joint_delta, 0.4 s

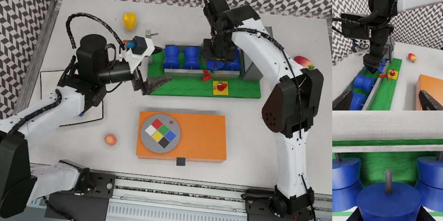R joints 28 137 126 -71 4 23, 446 -78 81, 15 2 -99, 8 -100 -1, 55. L joints -14 79 39 22 52 14, 321 86 230, 37 -91 -18, -93 -38 1, 88. Camera -11 50 799, 33 2 -94, 10 -99 1

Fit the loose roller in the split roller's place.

R503524508521512503459 L500500500500500500501
